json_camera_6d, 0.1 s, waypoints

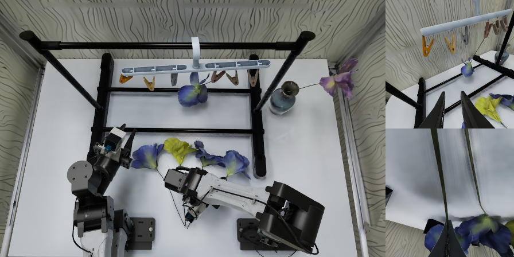R 79 191 913, 33 14 93, -74 -58 35, 1. L -177 6 780, 38 -82 43, 89 44 5, 29. Camera 974, -2 -33 -94
{"right": {"position": [0.079, 0.191, 0.913], "rotation": [-0.586, 0.805, 0.090, -0.740, -0.577, 0.347], "gripper": 0.001}, "left": {"position": [-0.177, 0.006, 0.780], "rotation": [0.232, -0.370, -0.899, 0.894, 0.444, 0.048], "gripper": 0.029}}

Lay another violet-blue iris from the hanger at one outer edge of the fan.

{"right": {"position": [0.085, 0.206, 0.933], "rotation": [-0.568, 0.819, 0.075, -0.743, -0.550, 0.381], "gripper": 0.000}, "left": {"position": [-0.177, 0.006, 0.780], "rotation": [0.222, -0.371, -0.902, 0.897, 0.440, 0.040], "gripper": 0.030}}
